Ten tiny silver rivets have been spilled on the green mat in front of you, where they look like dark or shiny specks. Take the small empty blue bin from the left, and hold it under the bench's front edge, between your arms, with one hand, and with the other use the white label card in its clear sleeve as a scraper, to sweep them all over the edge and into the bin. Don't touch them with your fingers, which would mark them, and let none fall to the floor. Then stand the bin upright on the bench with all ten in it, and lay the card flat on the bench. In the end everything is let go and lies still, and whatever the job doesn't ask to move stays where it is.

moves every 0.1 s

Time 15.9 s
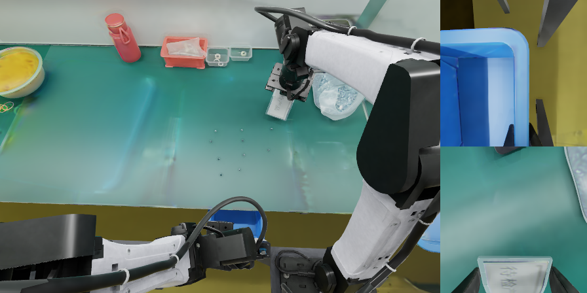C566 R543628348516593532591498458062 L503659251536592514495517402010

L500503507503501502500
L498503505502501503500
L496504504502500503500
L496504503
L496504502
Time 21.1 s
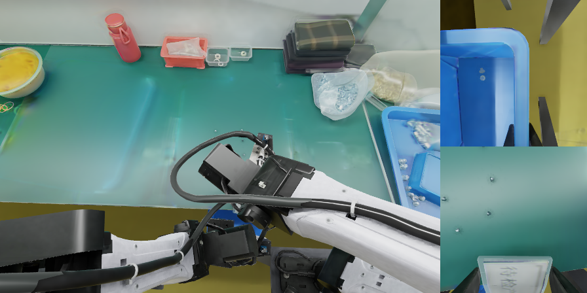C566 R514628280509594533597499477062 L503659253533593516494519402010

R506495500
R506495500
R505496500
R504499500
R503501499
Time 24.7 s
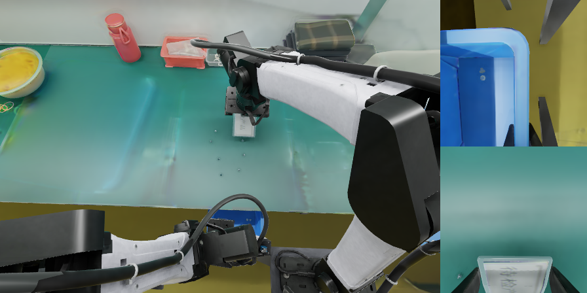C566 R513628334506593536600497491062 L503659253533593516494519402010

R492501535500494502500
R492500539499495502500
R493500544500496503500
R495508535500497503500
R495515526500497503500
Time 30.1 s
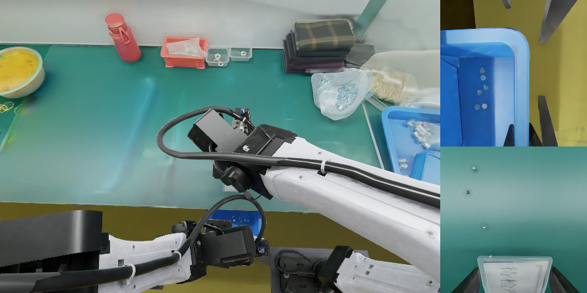C566 R505625295503592538600499493062 L501660253533593516494519402010

R488507539497497499500 L496499501
R492509527496497499500 L497499501
R492509526496496499500 L496499502
R490510530496497499500 L496499502
R489510537496497499500 L495499502
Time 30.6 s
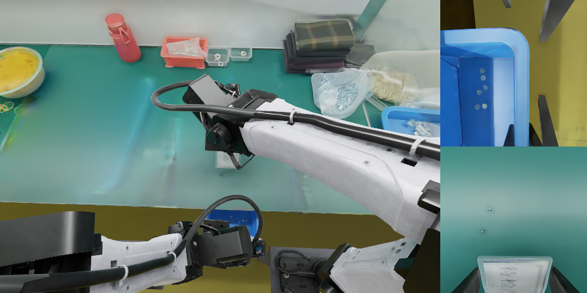C566 R501625311503592539600500493062 L500660253533593516494519402010

R493512526496497498500 L496499502
R493512526496497498500 L496499502
R492512530495497499500 L495499502
R490512537495498499500 L495499502
R495513526495498499500 L496499502
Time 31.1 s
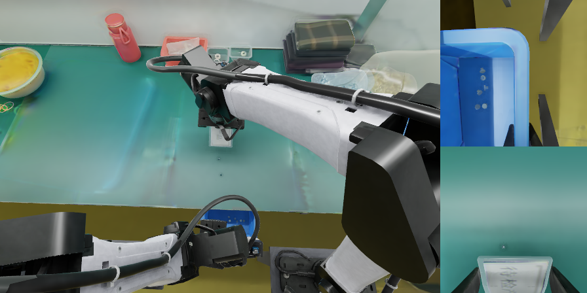C566 R496624325503592539600500493062 L498660252533593516494519402010

R494514525495497499500 L496500503
R493514529495497499500 L496500503
R491514538496498499500 L495500502
R496516525495498498500 L496499501
R500516525495497499500 L496499501
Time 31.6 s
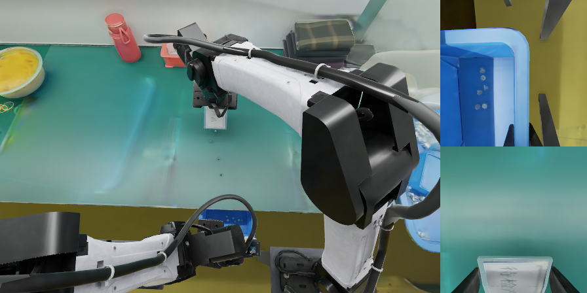C566 R493624338503592539600500494062 L497660253533593516494519402010

R502515530495497499500 L495499502
R502515535496498499500 L494500502
R504524527495498499500 L494500501
R503532517495497499500 L493500501
R502541501494497499500 L492500501
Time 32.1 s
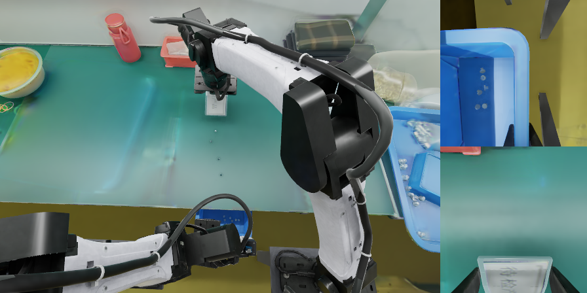C566 R493626350503592540600500494062 L495660253533593516494519402010

R502546491495497499500 L492500501
R504542474494498499500 L492499501
R507537460492498497500 L492499501
R504519455494498499500 L492500501
R499500457 L492501500
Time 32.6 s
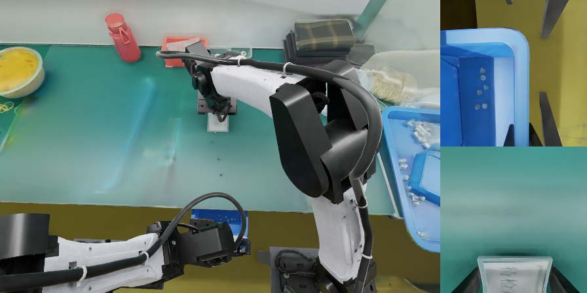C566 R494639341504593535600497496062 L492659253533593517494520402010

R499494459 L491501500
R502498458 L492500500
R504505457 L492500500
R505507456497502499500 L491501500
R505506457 L491501500
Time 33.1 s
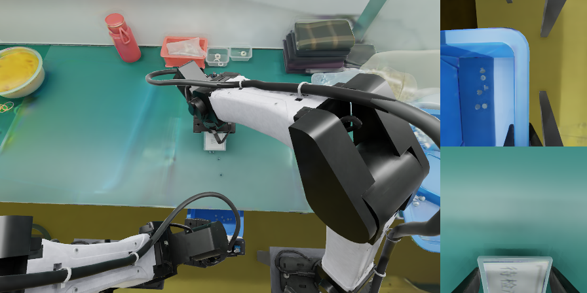C566 R492637325502593536600499497062 L489659253534593517494520402010

R505505458 L490501500
R506504459 L491501500
R507505459 L490501500
R507506458 L492501500
R507506458 L494502499
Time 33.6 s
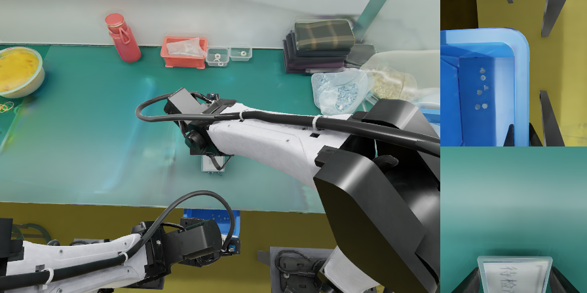C566 R491636311502593536600499497062 L487659254535592517495520402010

R507506458 L495502499
R508506459 L495503499
R509507460 L496502499
R509507461 L496502499
R510508465499502498500 L496502499
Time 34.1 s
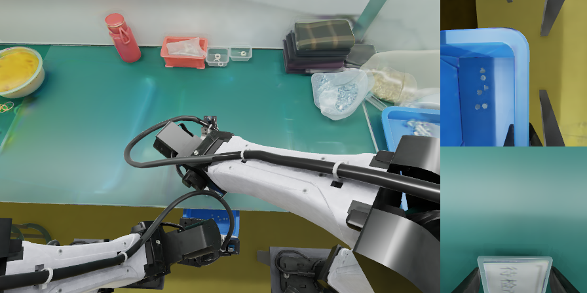C566 R489635294500593537600501498062 L486659254534592517494520402010

R511508467499503498500 L497501499
R513508469499503497500 L498501500
R513508469498503497500
R512500479498503497500
R513494488499502497500
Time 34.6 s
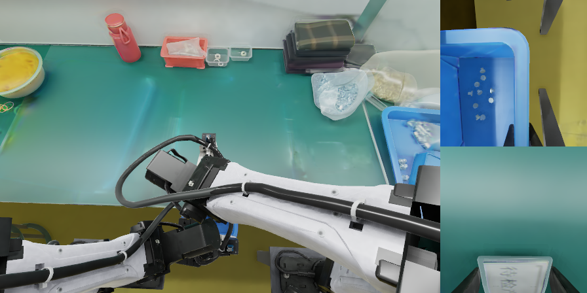C566 R489634283502593536600499497062 L486659254534593516494519402010

R511490496
R507492498
R503492499
R501492500
R501490500
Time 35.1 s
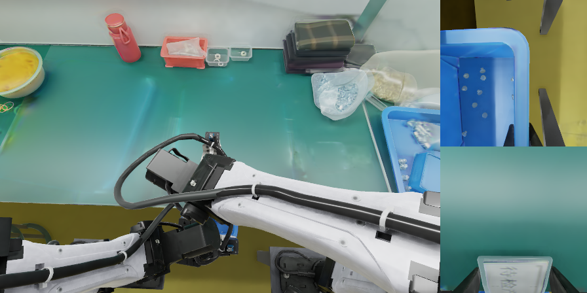C566 R491631283503593536600498496062 L486659254534593516494519402010

R501490500
R501490500
R501490500
R501493500
R501495500
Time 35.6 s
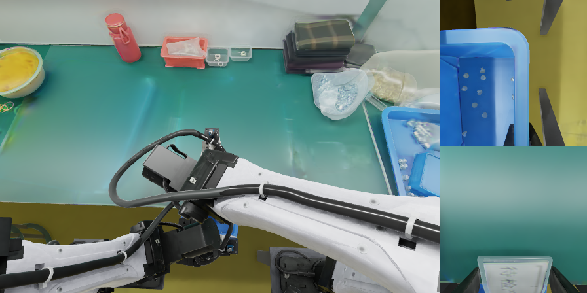C566 R491628283503593536600498496062 L486659254534593516494519402010

R501498500
R502499499
hold
R502499500
hold
hold
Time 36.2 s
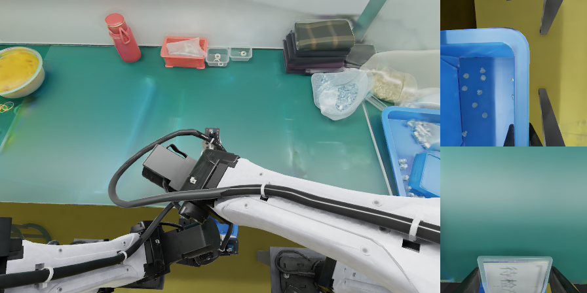C566 R491627283503593536600498496062 L486659254534593516494519402010

hold
R510502506497501500500 L500501488
R518503511495501500500 L500502476
R525505514493500500500 L499503468
R528509512491498499500 L498503469501495499500
R530514508489496498500 L496493478501493499500
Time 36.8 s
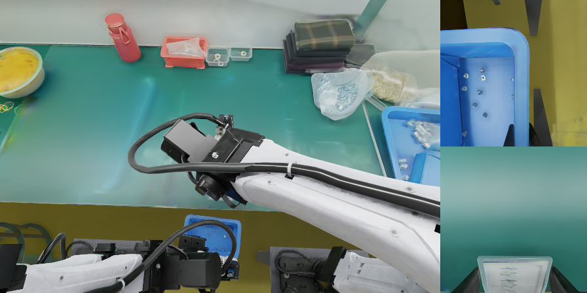C566 R498625289503594534600500491062 L485660242534593512487517402010

R530517506488495498500 L493484485501492500500
R528517505489495499500 L498469496501492497500
R526515503489495499500 L508457501500493494500
R520514500490495500500 L514458503500495492500
R519514500490495500500 L514456502500497492500
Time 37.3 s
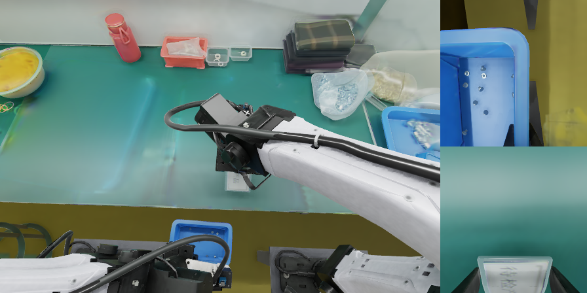C566 R508627295503597526600499492062 L480650239530594513491516402010

R521514500490495500500 L508455502500498495500
R519514499490496500500 L508458503500498495500
R520515500490496500500 L509455505500498494500
R520515501489496500500 L509449507501498494500
R518515501490496500500 L511451507502499494500
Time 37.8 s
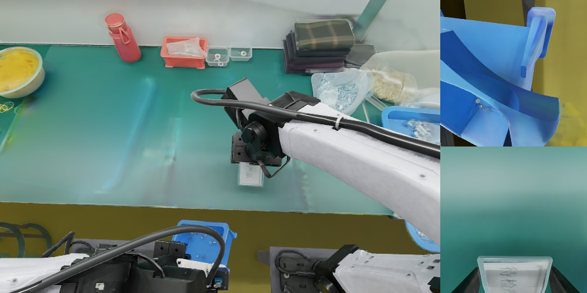C566 R516628299502598520600499492062 L479635239530595510494512401010

R518516503489496500500 L507462518502500494500
R519515507489496501500 L499472528502500497500
R519514509489496501500 L494482535502503498500
R516512509490496502500 L496487536501507497500
R512511507491495502500 L496492532501510497500
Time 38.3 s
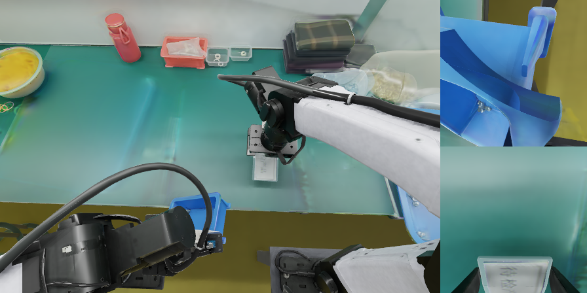C566 R526630303504599511600497492062 L476629252532594511503510401010

R513512507492496502500 L497494532502512497500
R514512508491496503500 L495495542506510499500
R513512507491497503500 L493494549510508501500
R512513507492497503500 L490493560515506503500
R511513506492496503500 L487494571520505504500
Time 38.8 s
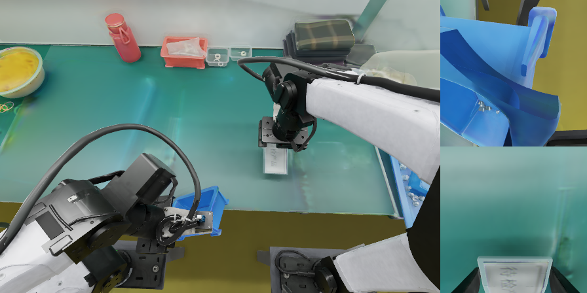C566 R533631307503600506600497492062 L475628255541591488497489401010

R511513505492497503500 L484497577524504507500
R506512502493497503500 L484499574528504510500
R500511499494497503500 L485501572532503512500
R498514498495497503500 L482505580533502514500
R500500500500500500500 L500500500500500500500
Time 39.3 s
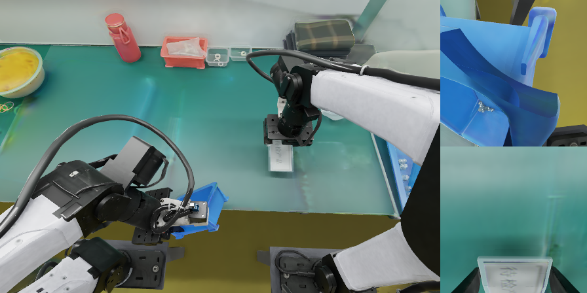C566 R536632309503600503600497494062 L474627256545587481494482402010

R500500500 L500500500500500500500
L501501501503499501500
L500501502503499502500
L500501502503499502500
L500501503
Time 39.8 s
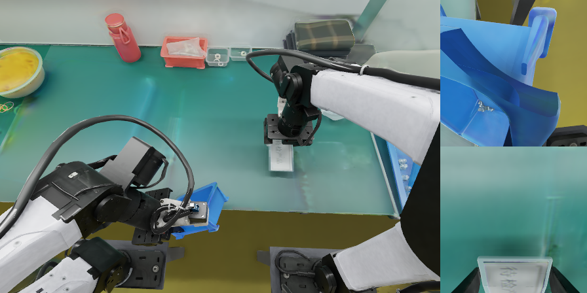C566 R536632309504600503600496494062 L475627256545587482494482402010

L500501503
L500501503
L502496501504499504500
L503491498506500506500
L504487496507499507500
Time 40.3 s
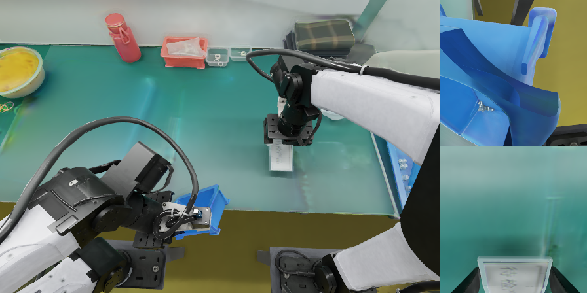C566 R536632309504600503600496494062 L475627255541590485493487401010

L506482497507497507500
L505480499507496508500
L504481501508495509500
L501482506510495512500
L499483510511495513500
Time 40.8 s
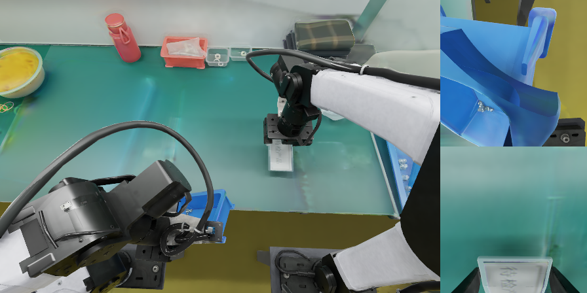C566 R536632309503600503600497494062 L476621254530595496492499400010

L499483514513495514500
L498485515514495516500
L497486516515496516500
L496486519516496516500
L495492526516496515500
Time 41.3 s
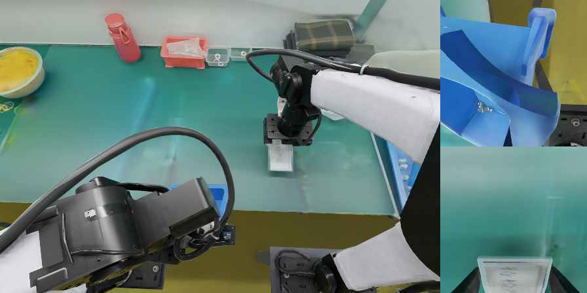C566 R536632309503600503600497494062 L476618257509599512491513401010

L494498532516496514500
L492504537516497513500
L493507540515499513500
L489510542514500514500
L485514541513501516500
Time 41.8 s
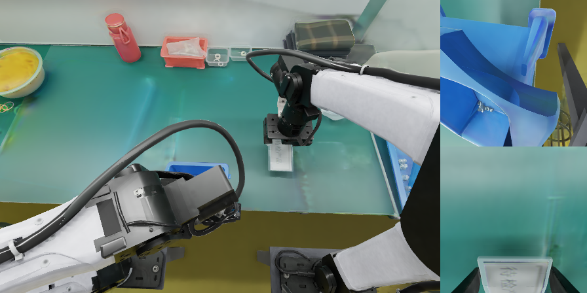C566 R536632309503600503600497494062 L475622271495595531492530405010

L483515537512502517500
L482514531509502517500
L484511525508502515500
L487507516505502511500
L488506513504502510500
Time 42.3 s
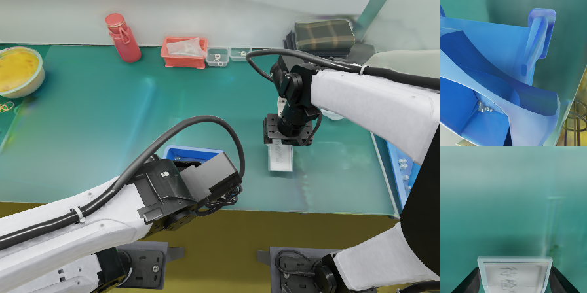C566 R536632309503600503600497494062 L473627282484590541487540409010

L490506513504501509500
L490507513504501509500
L489506511503500508500
L490505509502500508500
L491505509502500508500
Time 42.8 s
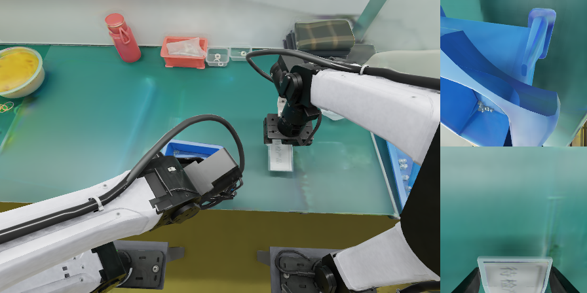C566 R536632309503600503600497494062 L472628286479587545484543411010

L491506509502501507500
L491504509502500507500
L491503505501500506500
L493503503501500505500
L494501502501500504500
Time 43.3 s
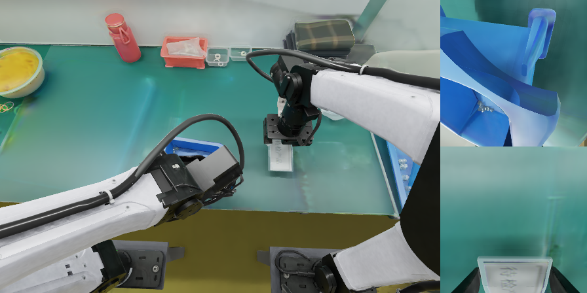C566 R536632309503600503600497494062 L471629288477585548483545412010

L494502501500500504500
L494502500500500504500
L494502500500500504500
L494502500500500504500
L496501500
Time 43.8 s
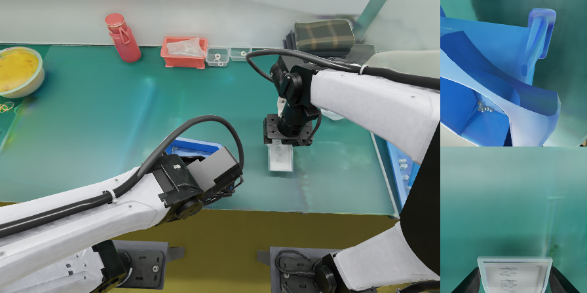C566 R536632309503600503600497494062 L470630289475584548482545412010

L497501500
L498500500
hold
hold
hold
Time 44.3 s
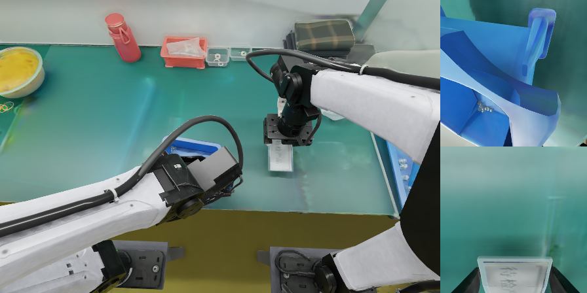C566 R536632309503600503600497494062 L469630289474584548481544412010

hold
R500506500499499501500 L500505500
R500513500 L500510500
R501517499498499502500 L500514500
R502518497497499502500 L501512500
R503518492496499502500 L501510500
R502515491496498501500 L502506501
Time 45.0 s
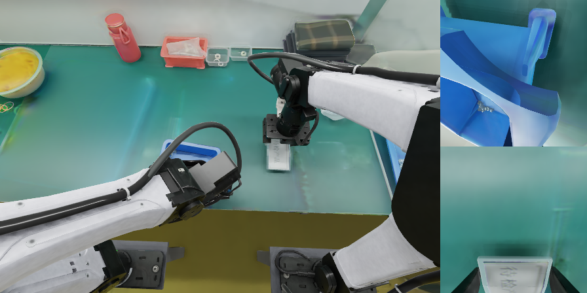C566 R536636311501600502600499493062 L469635288473584547480543412010

R502514490496498501500 L502505501
R502514491496498501500 L503505501
R503516491496498501500 L502507501
R503517490496498501500 L502508501
R502515489496498500500 L501508499
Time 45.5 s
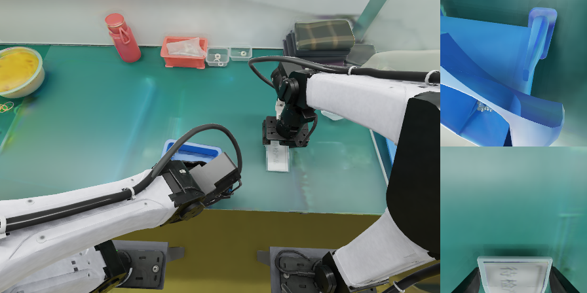C566 R536639311500600500600500493062 L469636289474583549481545413010

R502511489497498500500 L500507498
R502509490497498500500 L500506497
R502508491 L500506497
R502507491 L500506497
R502507491 L500505497
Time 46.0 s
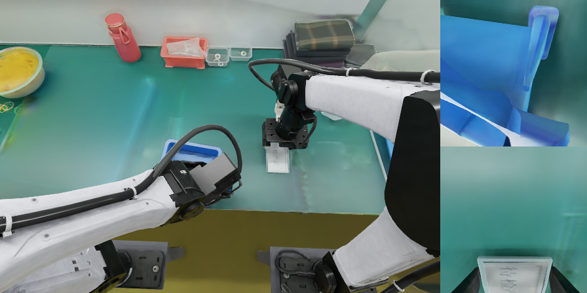C566 R536641310500600499600500494062 L469636290474583549481546413010

R502506493 L500505497
R501504496 L500504497
R501502498 L500504497
L500503497
L500503497
L500503497
L500502498
L500502498
L500502498
L500502498
L500502498
L500502498
L500502498
L500502498
L500502498
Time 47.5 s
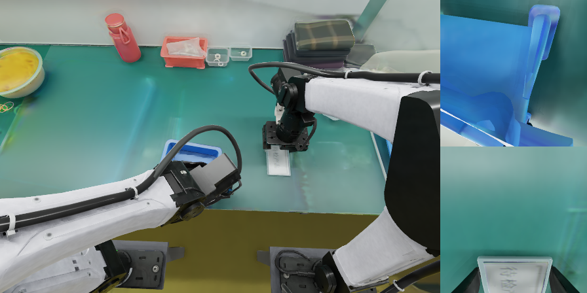C566 R536642309500600498600500495062 L469637290474583550481546413010

R500501499500500500525 L500502498498501500523
R500501499500500500525 L500502498498501500523
R502502498500500499513 L502499500500500499513
R503502497 L503495503
R503502497 L503495503
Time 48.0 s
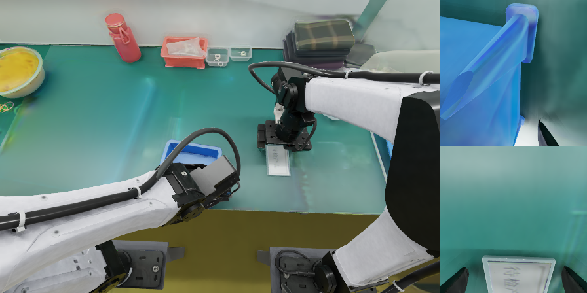C566 R535641309498600499600502495086 L468639288473584547480543412031

R503502497 L503495503
R503491497 L508487498
R503479497 L513478493
R502469499 L519471492502499496500
R500458508504501500500 L524467494504499493500
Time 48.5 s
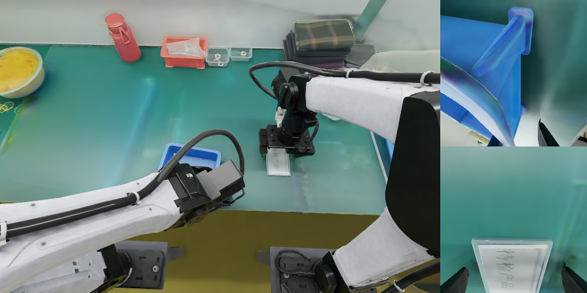C566 R536640304500600490600500495086 L470634284471585545478539411032

R497449518509501501500 L519469498501499490500
R497447519510501501500 L514471501498499487500
R498449516509501501500 L508473505493500483500
R498450514508501501500 L504475507489502481500
R498461513508501501500 L502477507486505481500
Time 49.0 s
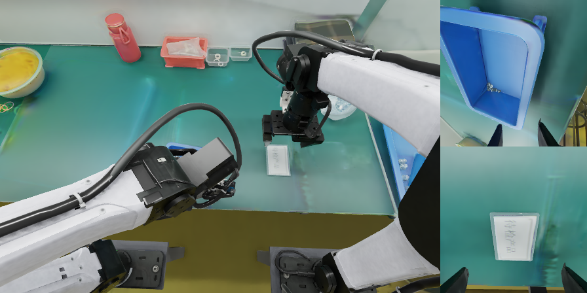C566 R536627306499600491600500495086 L471626284483591538487536408032

R498471513508501501500 L503478505485508480500
R499479510506501500500 L504478504485510480500
R499482509506501500500 L506477503485511479500
R499482510506501500500 L508477504486511479500
R499483509506501500500 L509478504489510480500
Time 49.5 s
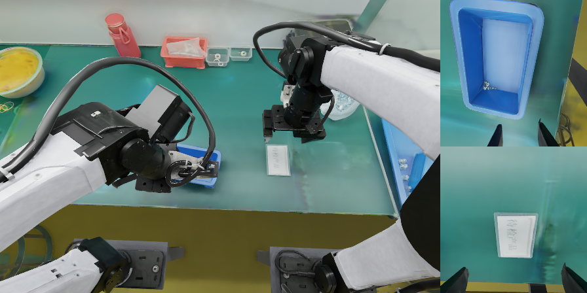C566 R536623307499600494600501495086 L467618286506599515491515402032

R499485507505500500500 L509481504491510482500
R500489504504500500500 L510487503494508487500
R501495502 L509489503495507489500
L506488504495506490500
L504486506495505490500
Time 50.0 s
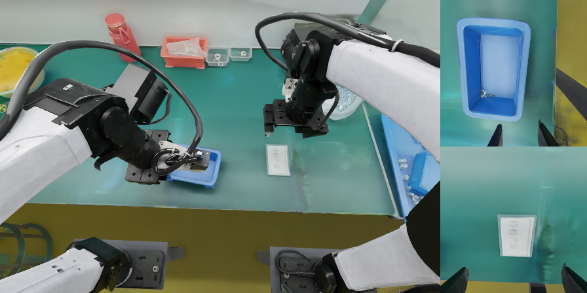C566 R536620309498600498600501495086 L467615286520598502487505401032

L504485507495505489500
L505487506497504490500
L506490505499504492500
L506492504500503495500
L505493504501502497500
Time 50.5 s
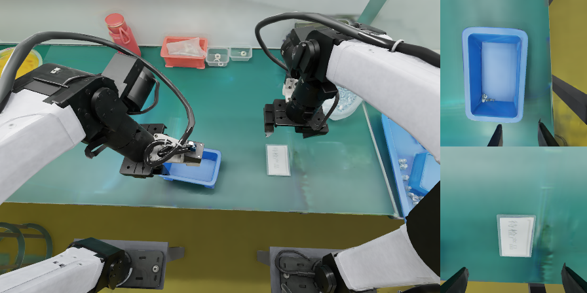C566 R536620309499600498600501495086 L468613287527596497485501401032

L504494505
L503494505
L502495503
L501497501
hold
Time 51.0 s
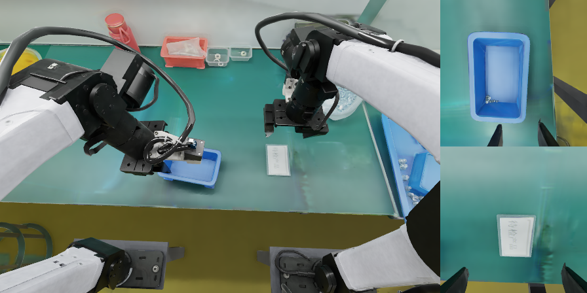C566 R536620309499600498600501495086 L469612288529596497484502401032

hold
hold
hold
hold
hold
